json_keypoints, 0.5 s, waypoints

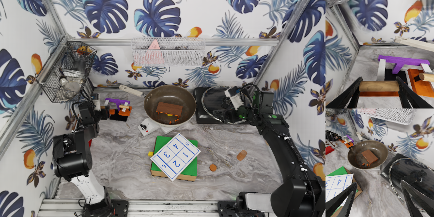R 382 -227 283, 66 56 -50, 64 -77 0, 93. L 493 397 142, 92 0 -40, 0 -100 0, 68. Camera -122 54 902, 62 0 -78, 0 -100 1
{"right": {"points": [302.8, -294.5, 342.8, 345.8, -184.4, 282.8, 418.3, -270.5, 282.3]}, "left": {"points": [383.2, 397.5, 190.1, 493.0, 353.1, 142.1, 493.3, 440.9, 142.0]}}

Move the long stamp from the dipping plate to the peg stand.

{"right": {"points": [302.7, -294.4, 343.0, 345.3, -183.8, 283.1, 418.5, -270.5, 282.5]}, "left": {"points": [405.8, 394.1, 188.0, 515.4, 370.4, 139.4, 515.5, 417.1, 139.2]}}
